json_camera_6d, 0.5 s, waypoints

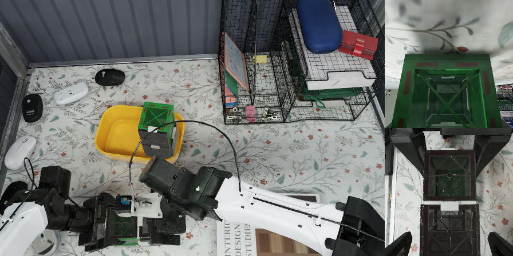R -86 205 742, -48 45 75, -5 -87 49, 89. L -175 237 789, 72 31 62, -5 -87 49, 77. Camera 864, -1 -49 -87
{"right": {"position": [-0.086, 0.205, 0.742], "rotation": [-0.877, -0.196, -0.439, -0.052, -0.869, 0.492], "gripper": 0.089}, "left": {"position": [-0.175, 0.237, 0.789], "rotation": [-0.689, 0.383, 0.615, -0.048, -0.871, 0.488], "gripper": 0.077}}

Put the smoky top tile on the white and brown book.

{"right": {"position": [-0.086, 0.213, 0.755], "rotation": [-0.881, -0.189, -0.434, -0.052, -0.873, 0.485], "gripper": 0.089}, "left": {"position": [-0.178, 0.239, 0.793], "rotation": [-0.714, 0.371, 0.594, -0.048, -0.872, 0.487], "gripper": 0.036}}
